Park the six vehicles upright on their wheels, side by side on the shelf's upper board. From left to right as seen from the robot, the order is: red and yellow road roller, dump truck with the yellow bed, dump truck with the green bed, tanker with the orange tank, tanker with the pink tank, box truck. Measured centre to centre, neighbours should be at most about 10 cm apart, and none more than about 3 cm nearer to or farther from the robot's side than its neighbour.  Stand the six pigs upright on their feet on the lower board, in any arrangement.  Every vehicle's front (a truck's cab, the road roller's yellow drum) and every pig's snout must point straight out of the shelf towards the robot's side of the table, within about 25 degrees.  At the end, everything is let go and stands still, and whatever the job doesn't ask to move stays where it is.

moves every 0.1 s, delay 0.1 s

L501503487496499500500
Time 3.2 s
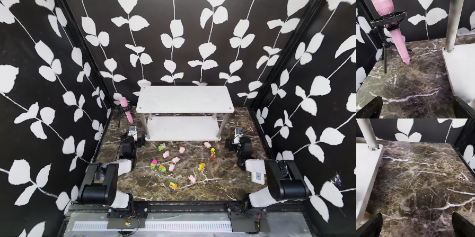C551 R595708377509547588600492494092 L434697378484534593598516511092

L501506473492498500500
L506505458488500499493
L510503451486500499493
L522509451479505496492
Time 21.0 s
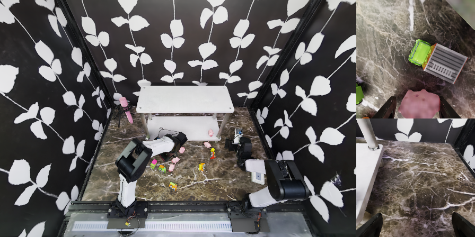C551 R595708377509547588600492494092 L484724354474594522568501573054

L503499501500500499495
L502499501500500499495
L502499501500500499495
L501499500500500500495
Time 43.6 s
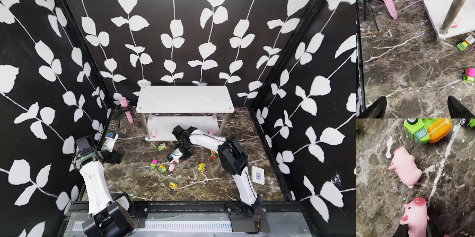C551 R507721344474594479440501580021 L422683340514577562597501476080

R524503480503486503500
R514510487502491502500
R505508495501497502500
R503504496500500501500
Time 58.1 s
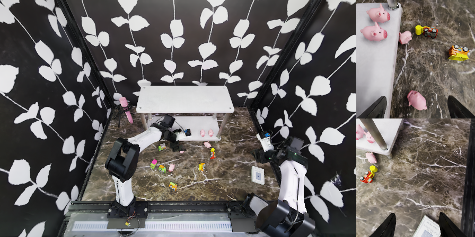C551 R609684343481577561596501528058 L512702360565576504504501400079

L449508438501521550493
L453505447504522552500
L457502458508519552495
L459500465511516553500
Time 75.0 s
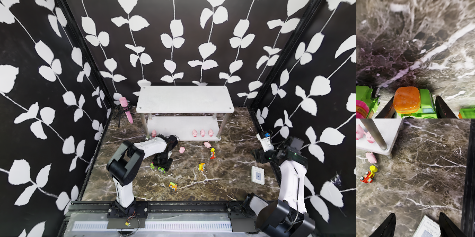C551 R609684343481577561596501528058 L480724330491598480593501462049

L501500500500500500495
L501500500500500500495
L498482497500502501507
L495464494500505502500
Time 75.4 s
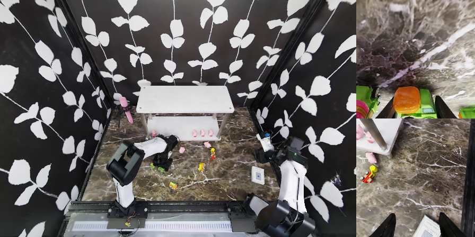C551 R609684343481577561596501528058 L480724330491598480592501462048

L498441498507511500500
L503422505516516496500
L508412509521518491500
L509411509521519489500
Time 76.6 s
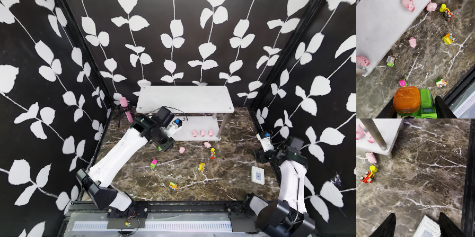C551 R609684343481577561596501528058 L492658341529592526567500426048

L526426525517521476500
L528426527518523474500
L531426533521526470500
L534425537523528467500
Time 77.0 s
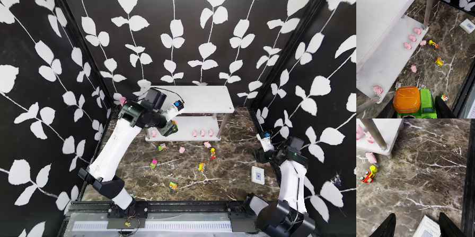C551 R609684343481577561596501528058 L498639350550580533556499417048

L536439542523530465500
L538449546524532463500
L536470547521532465500
L534482549519531466500
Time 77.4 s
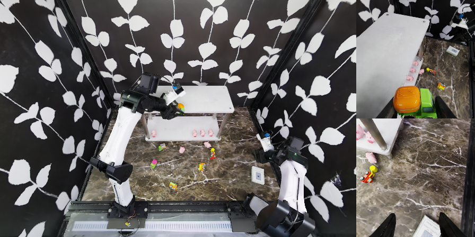C551 R609684343481577561596501528058 L507626367580553527533499406048

L529498543514524472500
L524508536509518478500
L515505521508510486500
L508498512509504492500
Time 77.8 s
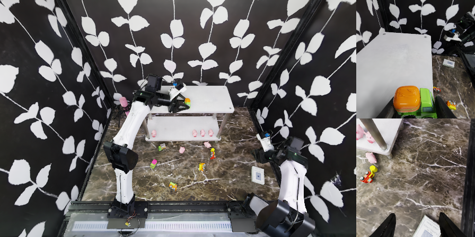C551 R609684343481577561596501528058 L516634382593534512514496401047

L502493504507501495500
L499496500503500498507
L498496498
L497496498
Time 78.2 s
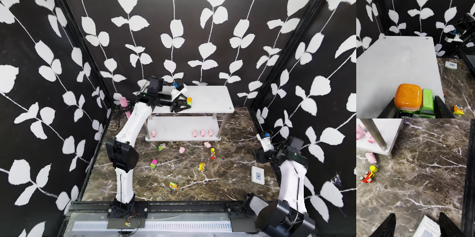C551 R609684343481577561596501528058 L518636385595529511512500401045

L497496498
L497496498
L497496498
L497496498
L497496498
L497496498
L498496498
L498496499
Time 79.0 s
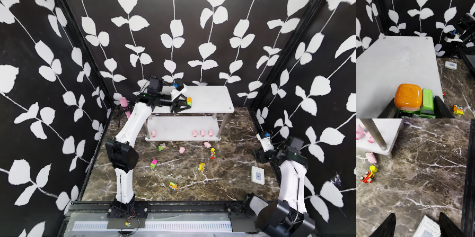C551 R609684343481577561596501528058 L517636384595529511512500401045

L498497499
L499497500
L499497500
L500497499
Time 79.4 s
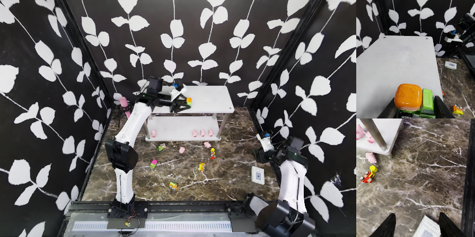C551 R609684343481577561596501528058 L517636384595529512512500401045

L500497499
L500497500
L500497500
L500497500
L500497499
L500497499
L500497499501500500534
L500497499501500500534
L499497500501500500520
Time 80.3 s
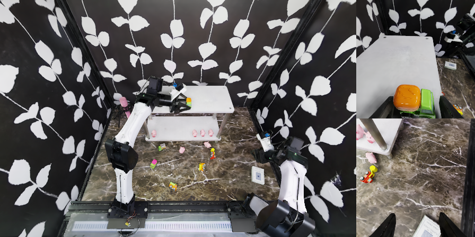C551 R609684343481577561596501528058 L517636384595529512512499401059

L499497500
L489493495499502500500
L479489490496504500500
L472484490499500504500
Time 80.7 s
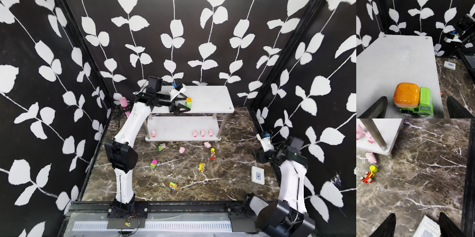C551 R609684343481577561596501528058 L515634383595530511513498401078

L471487491501496507500
L466508481497490516500
L459523470493485524500
L451524454491480529500
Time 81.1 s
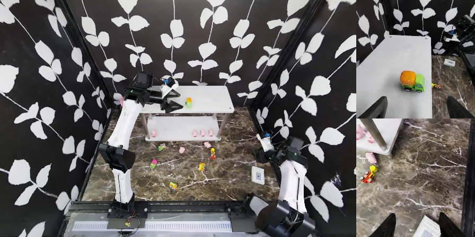C551 R609684343481577561596501528058 L505629380592536517519499402078

L448520445490478531500
L453527444489476532500
L457535448486475533500
L468550455484475532500
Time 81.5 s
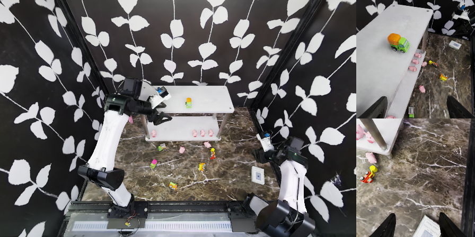C551 R609684343481577561596501528058 L490630360574560532540500408078

L478556461485476531500
L490563467485478529496
L498561471487479527500
L505565474486480526495
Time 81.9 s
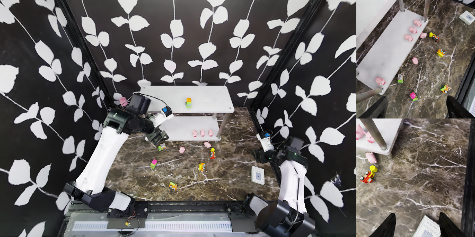C551 R609684343481577561596501528058 L487644343548582531554500416076

L508569475485479526500
L509571473484478525500
L509572471483478525500
L512574469480478524495
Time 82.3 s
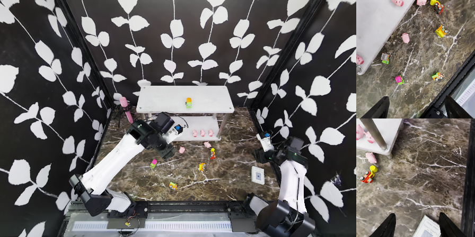C551 R609684343481577561596501528058 L492664331524595520564500423073

L514575467478477522495
L517574465477477520500
L518573464476477518500
L517567468478479515500
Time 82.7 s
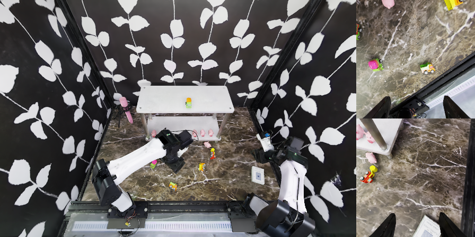C551 R609684343481577561596501528058 L498686320501600499578499437069

L514563471479482513500
L509553478484486511500
L505546482487491509500
L497531488493497508500
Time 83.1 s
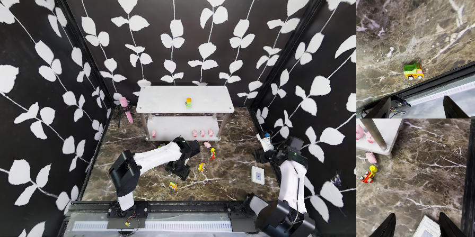C551 R609684343481577561596501528058 L503703313492597479587496452069

L489520491497502508500
L488512494498503507500
L489509494499503507500
L491508495499503506500
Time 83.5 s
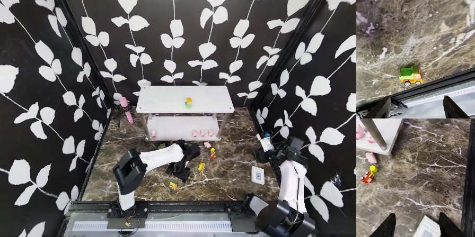C551 R609684343481577561596501528058 L503708311491596475589497454069

L491508495499503506500
L491508495498503506500
L491507495498503506500
L492507496499503506500
L493506496499502505500
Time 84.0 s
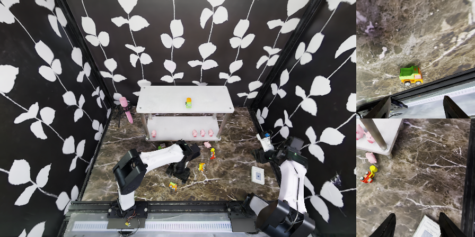C551 R609684343481577561596501528058 L502708311490596475588497453069

L493504497499502504500
L495501499499501503500
L497500500
hold
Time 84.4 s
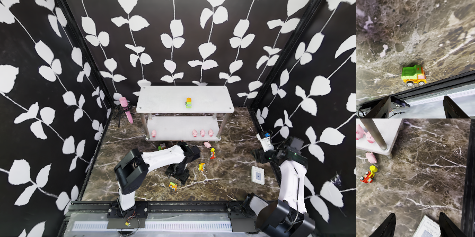C551 R609684343481577561596501528058 L500710310485595474587501451069

hold
L502499501
L502499501
L502499501
L502499501
L502499501
L502499501
L502499501
L505513502502501496500
L507527503503503494500
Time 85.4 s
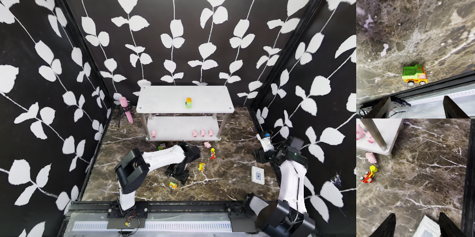C551 R609684343481577561596501528058 L500710310484595474587501451069

L503537498503502495500
L499540494502501497500
L499533494501500498500
L500525496
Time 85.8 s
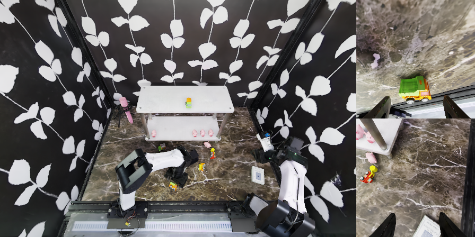C551 R609684343481577561596501528058 L499719308485596475586500450069

L499515497500500499500
L497508496499500500500
L497505496499500501495
L497505496499500501495
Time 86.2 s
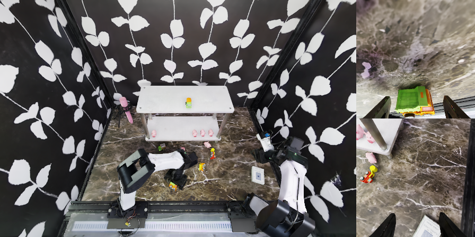C551 R609684343481577561596501528058 L498723308485596475586500449068

L497504496499499501494
L497504496499500500494
L497504496500500500494
L497504496500500500494
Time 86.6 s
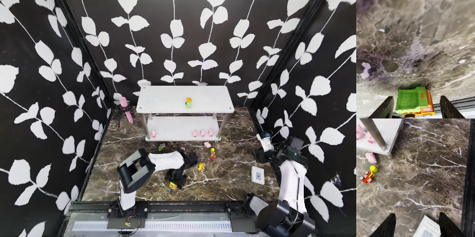C551 R609684343481577561596501528058 L498723307485596475586500449060

L499503497500500500494
L501501500500499499494
L502500501500499499494
L501500501500499499494
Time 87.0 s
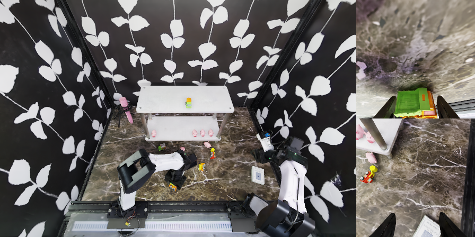C551 R609684343481577561596501528058 L497724307484595474586501449052

L500499500500499500494
L500499500500499500494
L500499500500499500495
L500499500500500500495
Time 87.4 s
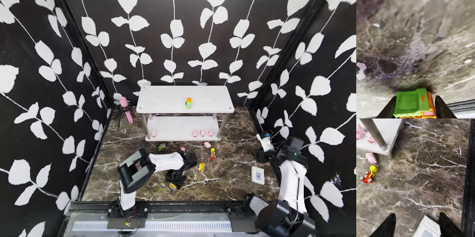C551 R609684343481577561596501528058 L498724307484595475586501449048

L493481502502504502507
L486462505503508503500
L483438515509515499500
L483422525515522494500
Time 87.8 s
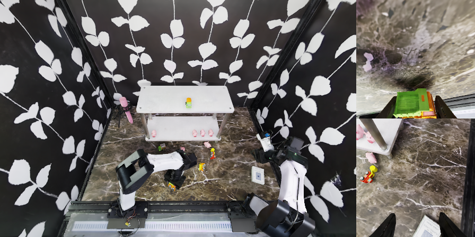C551 R609684343481577561596501528058 L496722306482595475585502448048

L485416530519525489500
L485417531519526488500
L490420529518525484500
L495421527517525481500
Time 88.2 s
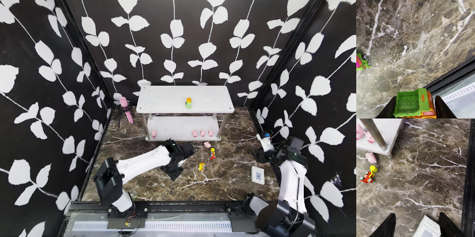C551 R609684343481577561596501528058 L495697314494600495574501433048

L501420527518524477500
L508418527518524474500
L513417529519523471500
L518415530520523469500
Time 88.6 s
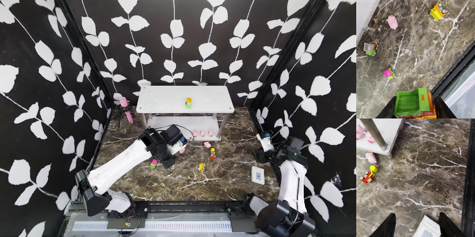C551 R609684343481577561596501528058 L494672323517598513561500421048

L519416531520522467500
L522414533521522465500
L523413536522522463500
L524412538523523462500
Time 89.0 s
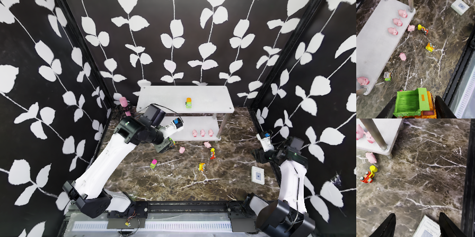C551 R609684343481577561596501528058 L495645335551582526548498412048

L523420543522523463500
L520425547522524463500
L517443552521525466500
L514456556521525469500
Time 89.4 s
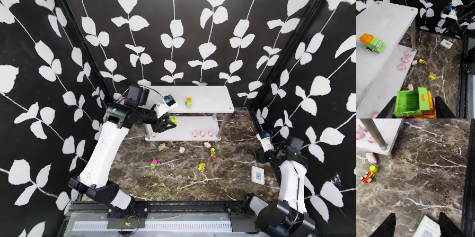C551 R609684343481577561596501528058 L498626351578556528535498407048

L512480560518524474500
L509496563517523477500
L508509556514519483500
L508515548512514487500
